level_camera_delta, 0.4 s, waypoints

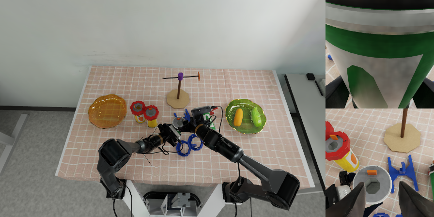R 109 775 366, -28 70 66, 95 9 30, 37. L 58 961 391, 65 52 55, 60 10 -80, 67. Camera 1034, -1 87 49, 100 1 0

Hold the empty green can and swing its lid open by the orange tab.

R479503505499500497499 L506487504503500497459
